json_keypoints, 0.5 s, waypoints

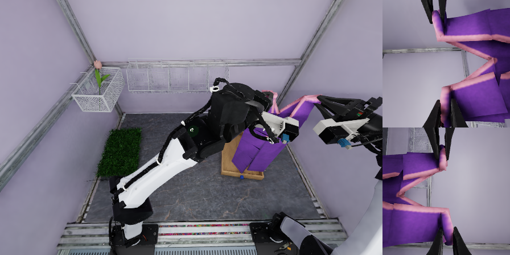R 242 -285 537, 85 53 -3, 4 -1 100, 13. L 272 -162 528, 64 -77 -1, 2 3 -100, 11. Camera -51 57 790, 64 -1 -77, -2 -100 0
{"right": {"points": [140.1, -348.6, 540.9, 241.3, -285.2, 520.7, 242.7, -285.5, 553.5]}, "left": {"points": [195.8, -69.1, 529.3, 272.4, -161.3, 512.4, 271.8, -162.3, 543.7]}}

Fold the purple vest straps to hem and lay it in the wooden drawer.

{"right": {"points": [139.6, -347.7, 542.0, 241.5, -285.2, 527.2, 242.6, -285.5, 547.1]}, "left": {"points": [193.9, -66.1, 533.4, 270.4, -158.6, 523.7, 269.9, -158.9, 543.7]}}
